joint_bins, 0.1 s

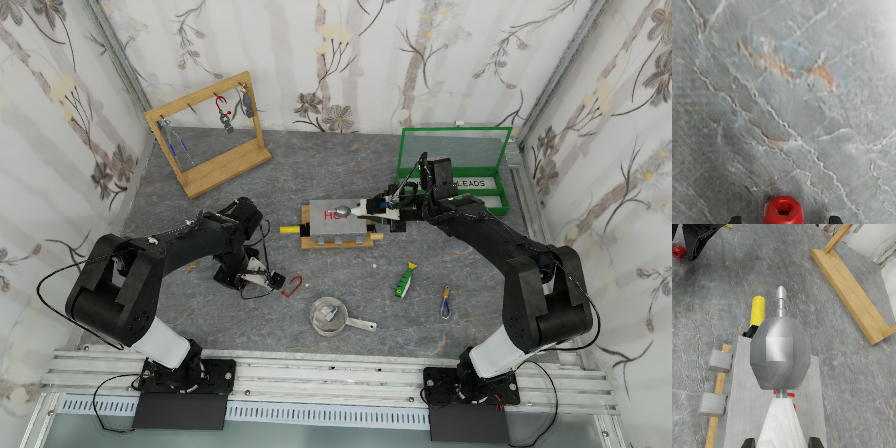R joints 17 91 59 -13 -50 -72, 336 -64 178, 19 87 -46, 87 6 49, 24. L joints -22 89 47 -45 0 87, 226 221 22, 1 0 -100, -94 33 -1, 38. Camera -149 -6 903, 53 0 -85, 3 -100 1

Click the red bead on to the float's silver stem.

128 128 128 128 128 128 0 128 128 128 128 128 128 101
